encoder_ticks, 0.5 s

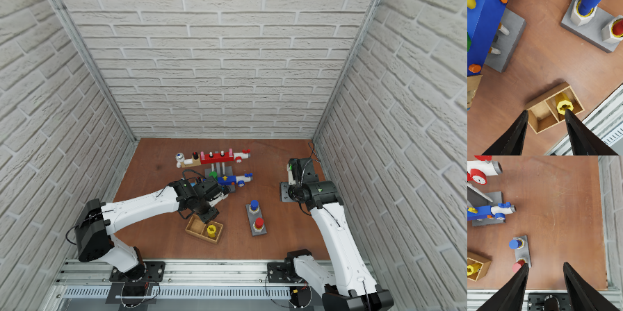R joints 10 57 68 -71 5 8, 230 -282 235, 50 1 -86, 1 -100 0, 50. L joints -56 91 71 -55 -4 -4, 198 30 122, 21 -18 -96, -78 -62 -5, 52. Camera -140 -73 889, 64 1 -77, 1 -100 0
2166,2701,2823,1243,2107,2139,50,1412,3087,2858,1425,2003,2004,52

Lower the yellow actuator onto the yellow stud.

2166,2701,2823,1243,2107,2139,50,1377,3030,2720,1490,2090,2215,53
